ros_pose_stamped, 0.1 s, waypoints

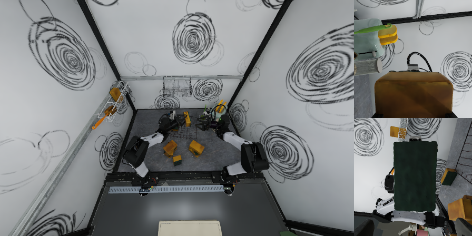R 327 -100 282, 19 98 1, 15 -2 -99, 89. L 374 -11 285, 49 -87 9, -15 2 99, 53. Camera -129 65 889, 64 -1 -77, -2 -100 0
right_pose: {position: {x: 0.3272, y: -0.1001, z: 0.2820}, orientation: {x: -0.704, y: 0.013, z: -0.119, w: 0.700}}
right_gripper: {position: 0.0893}
left_pose: {position: {x: 0.3737, y: -0.0113, z: 0.2848}, orientation: {x: 0.659, y: 0.134, z: 0.230, w: 0.703}}
left_gripper: {position: 0.0535}

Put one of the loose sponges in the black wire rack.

right_pose: {position: {x: 0.3242, y: -0.0847, z: 0.2811}, orientation: {x: -0.706, y: 0.023, z: -0.119, w: 0.698}}
right_gripper: {position: 0.0900}
left_pose: {position: {x: 0.3737, y: -0.0114, z: 0.2845}, orientation: {x: 0.662, y: 0.139, z: 0.233, w: 0.699}}
left_gripper: {position: 0.0186}
